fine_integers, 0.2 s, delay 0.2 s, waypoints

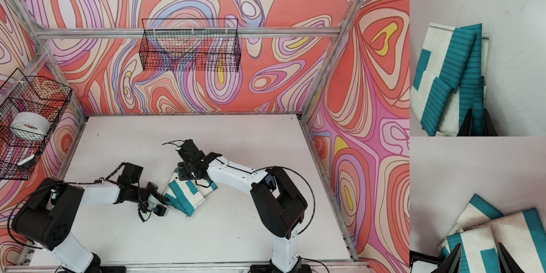R 351 16 93, 43 34 -84, 26 -94 -24, 41. L 258 97 25, 9 -72 -69, -72 43 -54, 12. Camera -123 -55 887, 63 0 -77, -1 -100 0
35061,1587,9321,-27375,-2762,-6909,4051,25784,9650,2458,11073,-24501,11064,1157

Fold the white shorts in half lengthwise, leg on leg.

34392,2922,7918,-27163,-2582,-6504,3977,26950,9081,4187,10401,-24723,13056,0
